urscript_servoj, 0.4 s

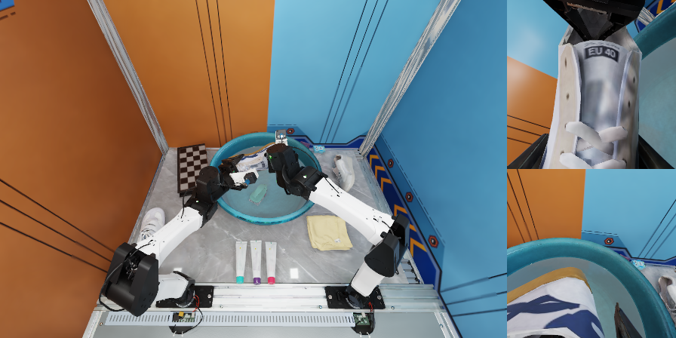R joints 46 98 98 -27 44 14, 416 -39 325, 93 -3 -36, 2 -99 12, 45. L joints -24 74 50 23 14 59, 386 92 291, 79 -61 -8, -37 -37 -85, 73. Camera -124 57 882, 64 1 -77, 1 -100 0
servoj([0.8059, 1.7160, 1.7068, -0.4799, 0.7628, 0.2391]) # right
rq_move(134) # right
servoj([-0.4141, 1.2938, 0.8663, 0.4041, 0.2452, 1.0284]) # left
rq_move(60) # left

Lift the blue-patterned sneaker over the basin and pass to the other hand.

servoj([0.7923, 1.7241, 1.6899, -0.4441, 0.7480, 0.2456]) # right
rq_move(132) # right
servoj([-0.4141, 1.2938, 0.8664, 0.4041, 0.2446, 1.0275]) # left
rq_move(166) # left
